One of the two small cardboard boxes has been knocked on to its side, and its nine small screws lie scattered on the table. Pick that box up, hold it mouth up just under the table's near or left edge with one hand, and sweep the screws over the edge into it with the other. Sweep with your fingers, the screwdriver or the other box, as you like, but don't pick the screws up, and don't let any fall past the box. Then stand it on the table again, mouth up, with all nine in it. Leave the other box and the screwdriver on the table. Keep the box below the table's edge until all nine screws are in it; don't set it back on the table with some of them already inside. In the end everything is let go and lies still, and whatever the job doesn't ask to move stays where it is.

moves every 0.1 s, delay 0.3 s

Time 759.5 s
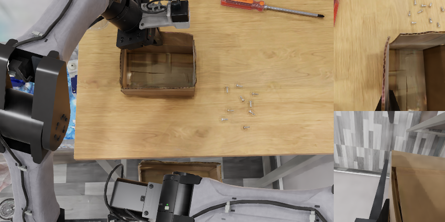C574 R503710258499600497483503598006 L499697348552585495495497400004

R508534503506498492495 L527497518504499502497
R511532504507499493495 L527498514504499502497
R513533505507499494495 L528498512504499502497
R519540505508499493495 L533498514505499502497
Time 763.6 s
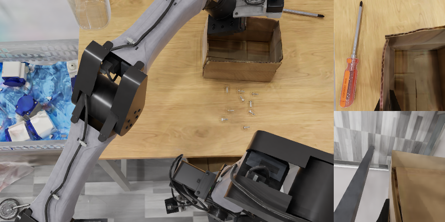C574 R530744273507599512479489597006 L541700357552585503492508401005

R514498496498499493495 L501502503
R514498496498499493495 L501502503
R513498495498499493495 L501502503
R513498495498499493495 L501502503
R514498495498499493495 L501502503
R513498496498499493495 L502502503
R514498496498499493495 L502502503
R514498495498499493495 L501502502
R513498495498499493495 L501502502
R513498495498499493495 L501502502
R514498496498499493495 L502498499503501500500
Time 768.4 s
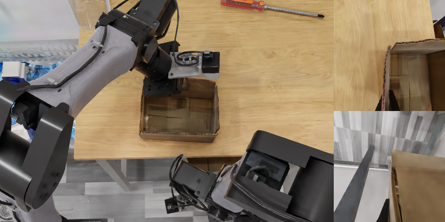C574 R530744273507599512479489597006 L508699322550586493494495400004

R514498495498499493495 L465483487501501497497
R514498496498499493495 L464485485500502496497
R513498496498499493495 L460486484500501496497
R513498496499499494495 L465486486500501497497
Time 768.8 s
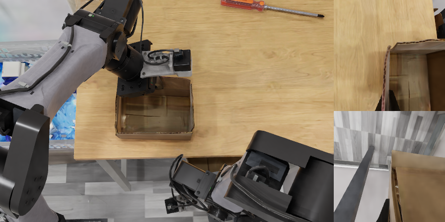C574 R530744273507599512479489597006 L496699323551586495497496400004

R512498496499499494495 L474489485501502497497
R512498496499499494495 L481491484501503497497
R512499496499499494495 L482493485500502497497
R512498496499499494495 L483493487500502497497
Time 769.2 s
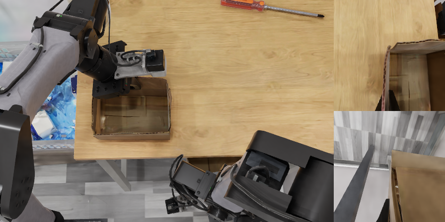C574 R530744273508599512479490597006 L485699322552586496498496400004

R512498496499499494495 L488491487501502497497
R512498496499499494495 L491493487500502497497
R512498496499499494495 L490495487
R512498496499499494495 L489497488
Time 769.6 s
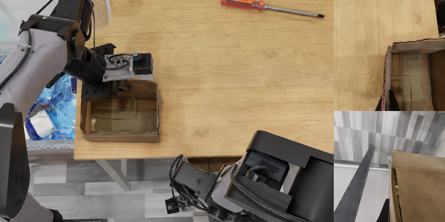C574 R530744273508599512479490597006 L480700322553585497497498400004

R511499497499499495495 L490498490500500501497
R508499498499499496495 L491500493
R505499499 L491500493500499504497
R503499499 L491500493500499504497
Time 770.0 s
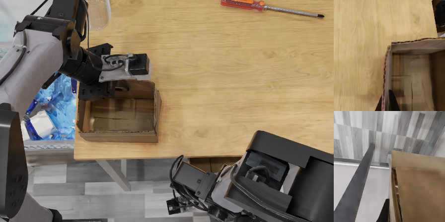C574 R532744272511599511479491597006 L480699322555583497496499400004

R502499500 L491500493500499503497
L491500493500499503497
L491500493500499503497
L491500493500499503497
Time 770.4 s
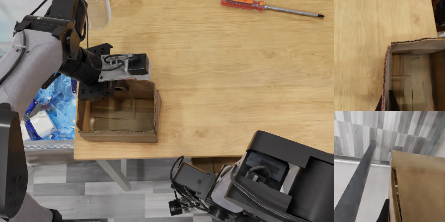C574 R533744272512599511478492597006 L480699322555583497496499400004

L491500493500499503497
L491500493500500503497
L492500495500500503497
L495499496
L497499496
L497499496
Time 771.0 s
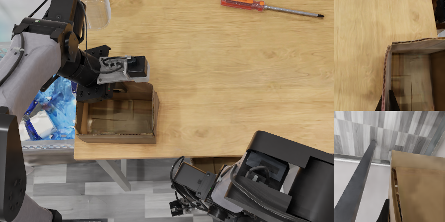C574 R534743272513599511477492597006 L479700321553585498497499400004

L497498496
L497499496
L497498496
L497498496
L497498496
L497498496
L497498496
L498498496
L500498496
L501497496
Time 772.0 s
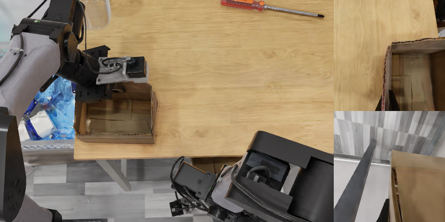C574 R534743272513599511477492597006 L478700321552585498497500400004

L501497496
L501497496
R494502499 L502497496498500499514
R487503498500501500495 L502497496498500499505
R474506494499501500495 L502496497499500499514
R465509490 L503494499500500498508
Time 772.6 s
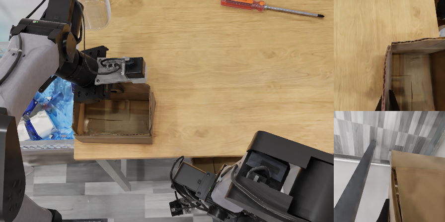C574 R533743272513599511477492597006 L477700321552586498497500400006

R474508491498503500495 L504494500500500498507
R479507484497505498495 L499480500500500498516
R481507477496506496495 L493466501501500498516
R482507475496504496495 L493461503502500497508
